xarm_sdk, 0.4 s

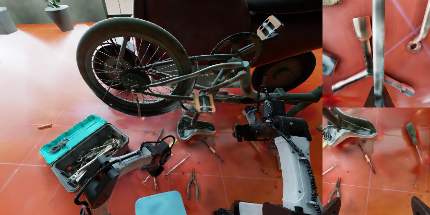R 277 -354 317, 48 0 -88, 2 -100 1, 94. L 222 76 47, 1 0 -100, -74 -67 -1, 8. Camera -79 33 887, 69 -1 -72, -4 -100 -2
right.set_servo_cartesian([277.1, -354.5, 317.3, 179.4, -28.4, 1.2])
right.set_gripper_position(850)
left.set_servo_cartesian([221.8, 75.8, 47.3, -179.6, -0.3, -47.9])
left.set_gripper_position(72)

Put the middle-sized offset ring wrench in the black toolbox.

right.set_servo_cartesian([277.1, -354.5, 317.5, 179.4, -28.4, 1.2])
left.set_servo_cartesian([233.5, 131.7, 91.0, -179.7, 0.2, -48.4])
left.set_gripper_position(0)
